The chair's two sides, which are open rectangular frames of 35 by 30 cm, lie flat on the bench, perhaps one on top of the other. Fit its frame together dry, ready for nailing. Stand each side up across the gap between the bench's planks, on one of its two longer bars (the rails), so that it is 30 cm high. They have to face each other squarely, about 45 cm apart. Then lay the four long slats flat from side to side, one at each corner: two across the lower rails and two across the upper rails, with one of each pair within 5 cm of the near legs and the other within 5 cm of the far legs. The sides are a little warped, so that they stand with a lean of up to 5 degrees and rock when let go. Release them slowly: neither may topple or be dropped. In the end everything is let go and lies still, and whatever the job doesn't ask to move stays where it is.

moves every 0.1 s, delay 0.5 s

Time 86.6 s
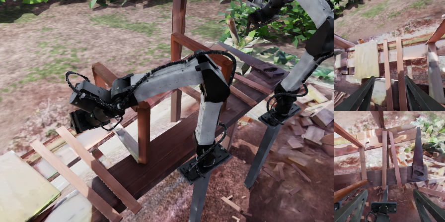C543 R596627518473589538580498560094 L426651392435568533567531567062

L501538500511500496500
L502540500511500496500
L503538500510499495500
L503532501508499496500
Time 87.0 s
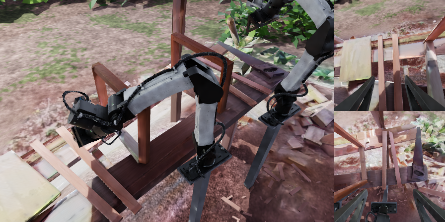C543 R596627518473589538580498560094 L426661391439569539569522569062

L502526501507499497500
L502524501507499497500
L503524500507499496500
L505523500506499496500
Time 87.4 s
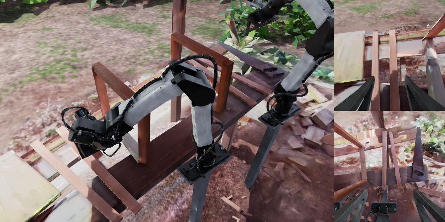C543 R596627518473589538580498560094 L426672390443568545570513570062

L506522501506499496500
L506522501506499496500
L506522501506499496500
L506521501505499496500
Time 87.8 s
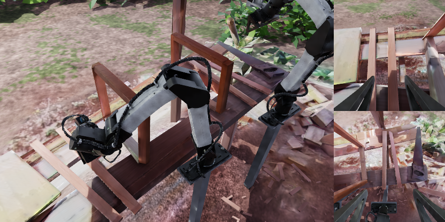C543 R596627518473589538580498560094 L426679390444567548571508570062

L506517501505499496500
L506515502504499496500
L506513501504499497500
L506513501504498497500
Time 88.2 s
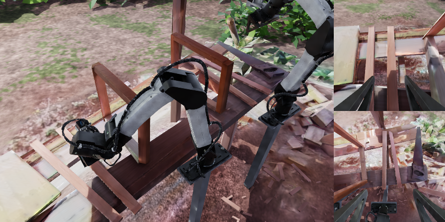C543 R596627518473589538580498560094 L426682390445567550571506570062

L506514501504498496500
L506514501504498496500
L505511501503499497500
L503507501
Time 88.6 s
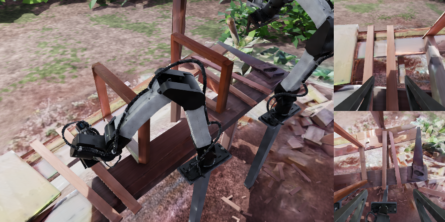C543 R596627518473589538580498560094 L426683390445566551571504570062

L501502500
hold
hold
hold
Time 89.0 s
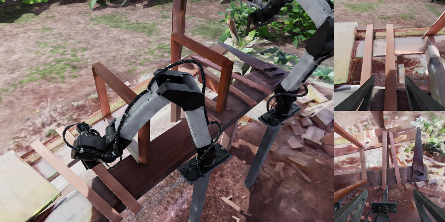C543 R596627518473589538580498560094 L427685390446566552570502571062

hold
L492511508495500495500
L484520516491500490500
L479523517488499488500
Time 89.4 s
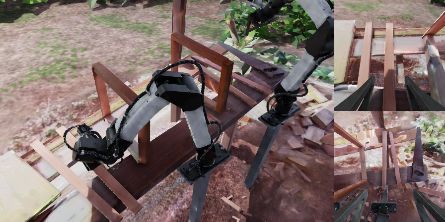C543 R596627518473589538580498560094 L428686390446566553570500571062

L480524515487499489500
L486524507487497490500
L490525503488496490500
L492522501489496491500
L494518499491497493500
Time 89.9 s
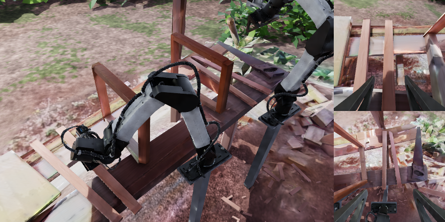C543 R596627518473589538580498560094 L426689391449568552570499571062

L496514498493498496500
L498512496494498497500
L498510496494498498500
L497509496495499499500
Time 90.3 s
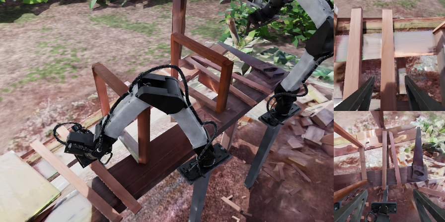C543 R596627518473589538580498560094 L421697398456576547572498570062

L497509497495499500500
L496510497495499500500
L496508497495499501500
L497507498495499501500
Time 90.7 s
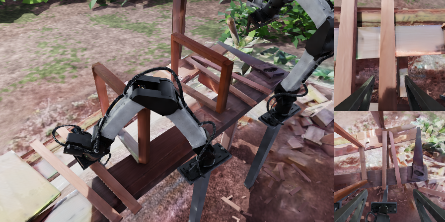C543 R596627518473589538580498560094 L420703398459580544570497571062

L498505498495499500500
L499504498495499500500
L500504498496499499500
L500504498496499499500
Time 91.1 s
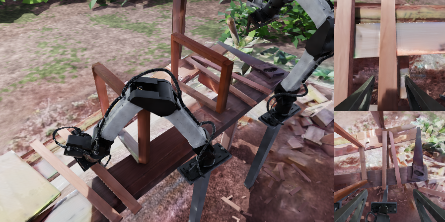C543 R596627518473589538580498560094 L420705398460581543570497571062

L500504499496500499500
L500503499
hold
hold
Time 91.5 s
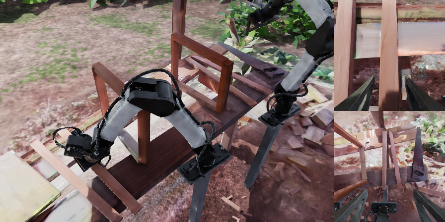C543 R596627518473589538580498560094 L419706398459580543570498571062

hold
hold
hold
L500499500500500500460
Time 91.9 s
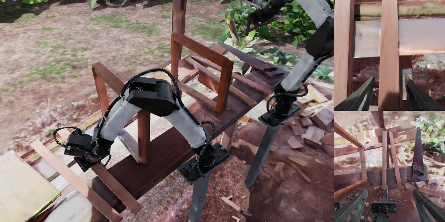C543 R596627518473589538580498560094 L419707398459582540570500572062

L500499500500500500460
L500499500500500500460
L500498500500500500463
L500499500500500500463
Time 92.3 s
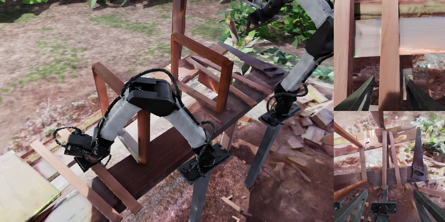C543 R596627518473589538580498560094 L419707397459582539570500572062

L500499500501500500463
hold
hold
L500485501
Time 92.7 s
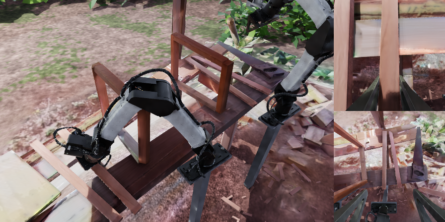C543 R596627518473589538580498560094 L419707397459583539570500572038

L500472501
L498452500501501500490
L496432498501502501490
L496412499501504503490
L498426500501504505490
L506427502501505503490
L515430504502505500490
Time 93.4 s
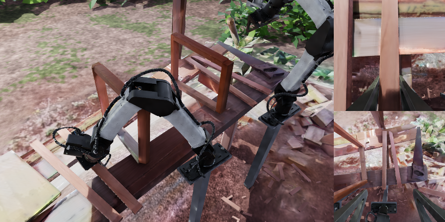C543 R596627518473589538580498560094 L420706398462584539570498572038

L518421506502506500490
L520409509502507504490
L518427508502506505490
L522429511502506504490
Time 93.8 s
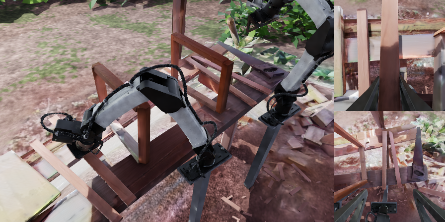C543 R596627518473589538580498560094 L417688397461583539571499571038

L527431514503507503490
L530422516502507504490
L525435515503506505490
L531431518503507507490
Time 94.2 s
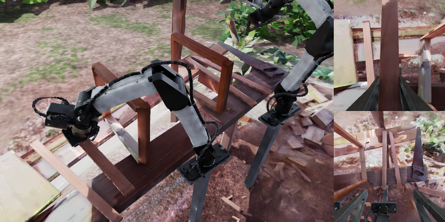C543 R596627518473589538580498560094 L419672397464585540572498569038

L535431519503507506490
L542425523502508507490
L535438520502507508490
L541439521502507508490
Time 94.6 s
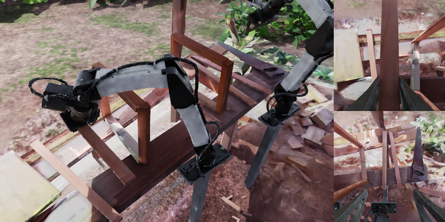C543 R596627518473589538580498560094 L422655398464584540574500567038

L549445525502507508490
L555444531502508509490
L559452533501507508490
L556461528501506507490
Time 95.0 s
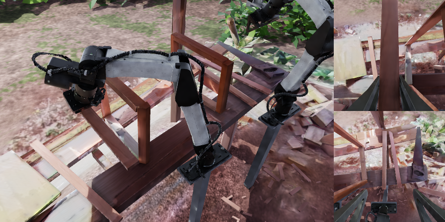C543 R596627518473589538580498560094 L429635403462583542577504563038

L550472522501503505490
L535486513
L534495513500501500490
L535498514500501500490
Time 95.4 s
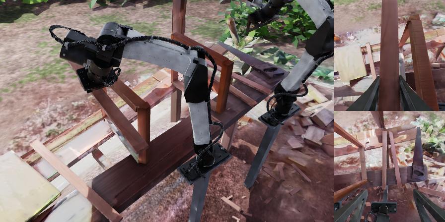C543 R596627518473589538580498560094 L441622411461580545582508557038

L542498518500502500490
L535494513
L535495511501501502490
L535501512501502500490
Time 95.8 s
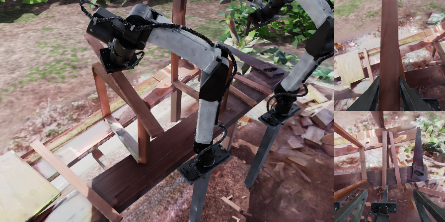C543 R596627518473589538580498560094 L454613419460578548585512551038

L538507515501503498490
L530503512
L528505511502502500490
L528510512502503500490
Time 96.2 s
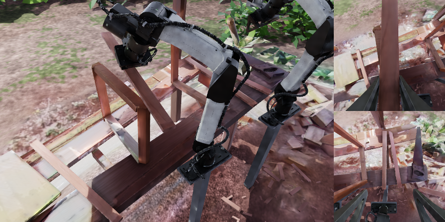C543 R596627518473589538580498560094 L465615426465580549588510546038

L532515515502504499490
L521508513503503501490
L515509513505502502490
L512514516506503502490
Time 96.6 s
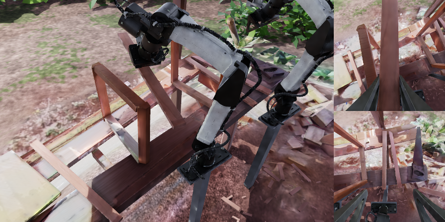C543 R596627518473589538580498560094 L477618431472582551591506540038

L515519518506504501490
L514519520507506502490
L509516520508505503490
L506514519509505503490
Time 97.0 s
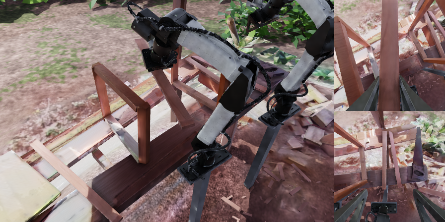C543 R596627518473589538580498560094 L488624435482585550594500533038

L504507518509504503490
L503503517510504503490
L503500516510504503490
L503500514510503503490
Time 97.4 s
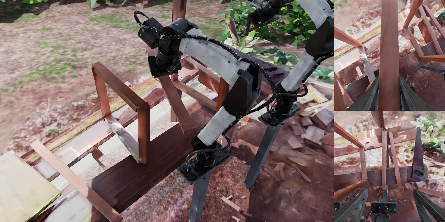C543 R596627518473589538580498560094 L494633439489586550596496527038

L504499513510503503490
L504498512509503503490
L504496512509503502490
L503496512509503502490
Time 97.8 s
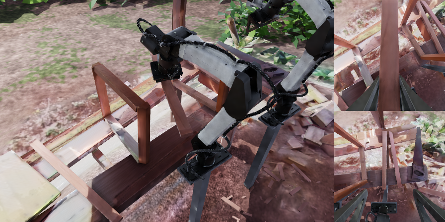C543 R596627518473589538580498560094 L497641442494586551597494522038

L504498512509503502490
L503497510508503502490
L503494509508502502490
L501491508508501503490
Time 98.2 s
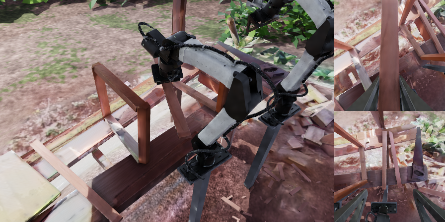C543 R596627518473589538580498560094 L498644443495585552598494520038

L501491508508501503490
L502491507508501502490
L502492507508501502490
L502492506507501502490
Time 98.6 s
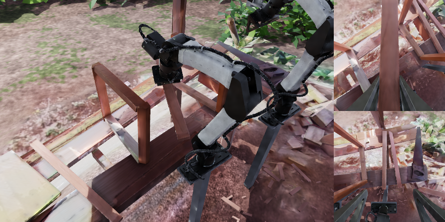C543 R596627518473589538580498560094 L498646445497585552598492518038

L501494505505501501490
L500497503
hold
hold
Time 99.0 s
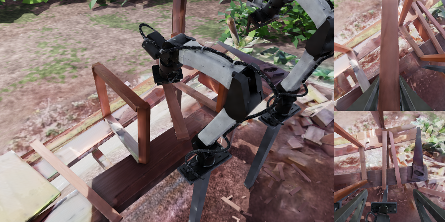C543 R596627518473589538580498560094 L498646445496584554598493518038

hold
hold
hold
L507509502499502501490
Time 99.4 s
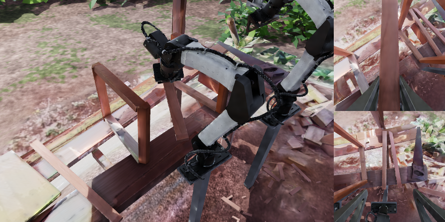C543 R596627518473589538580498560094 L499643447496581559598493516038

L514517504498505502490
L522525507498509502490
L523527509498510504490
L514520508499507505490
L511519513499507506490
L510519519499508506490
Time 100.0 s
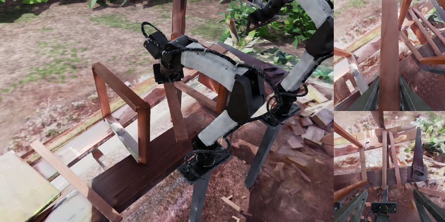C543 R596627518473589538580498560094 L500645447497581559599493514038

L511520520499508506490
L509524524498507504490
L505527528498506504490
L504529533498506503490
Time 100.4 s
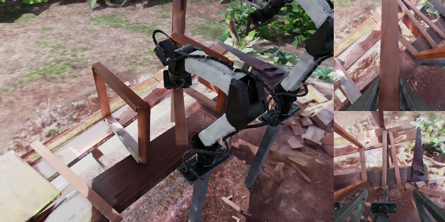C543 R596627518473589538580498560094 L510654449506582557600491502038

L500521526499504504490
L496521527501503504490
L495523530502504503490
L496531535501506502490
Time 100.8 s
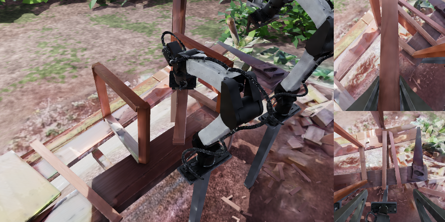C543 R596627518473589538580498560094 L517660456512582556599493489038

L497525527500505502490
L496523528501508502490
L494521531503511502490
L494522533502512501490
